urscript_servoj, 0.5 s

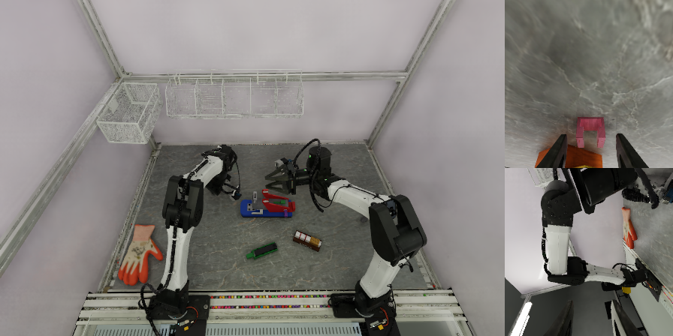R joints 21 103 67 19 -75 88, 342 -1 236, -11 99 -7, -24 -10 -97, 37. L joints -16 131 105 -59 -14 107, 454 218 25, 14 22 -96, -84 54 0, 45. Camera -118 54 881, 63 0 -78, -1 -100 -1
servoj([0.3632, 1.8029, 1.1638, 0.3385, -1.3053, 1.5281]) # right
rq_move(152) # right
servoj([-0.2734, 2.2777, 1.8385, -1.0356, -0.2521, 1.8720]) # left
rq_move(128) # left

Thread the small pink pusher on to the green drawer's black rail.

rq_move(150) # right
servoj([-0.2734, 2.2787, 1.8386, -1.0347, -0.2522, 1.8724]) # left
rq_move(255) # left
